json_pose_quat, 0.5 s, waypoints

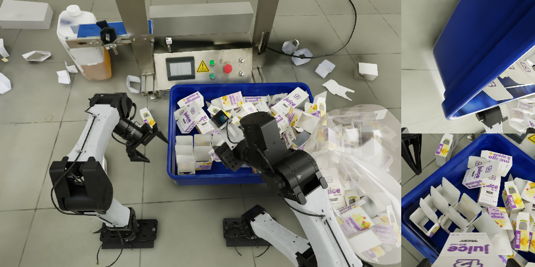R 194 -101 335, 61 40 -69, 66 -73 16, 64. L 238 116 185, -19 -60 -78, 57 -71 42, 93. Camera -87 -17 875, 49 -3 -87, -2 -100 2
{"right": {"position": [0.194, -0.101, 0.335], "rotation": [0.069, -0.846, -0.358, -0.389], "gripper": 0.064}, "left": {"position": [0.238, 0.116, 0.185], "rotation": [0.281, 0.907, 0.255, -0.183], "gripper": 0.093}}

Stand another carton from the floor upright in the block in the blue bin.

{"right": {"position": [0.205, -0.115, 0.327], "rotation": [0.051, -0.899, -0.266, -0.345], "gripper": 0.061}, "left": {"position": [0.225, 0.183, 0.150], "rotation": [0.196, 0.944, 0.207, -0.167], "gripper": 0.094}}
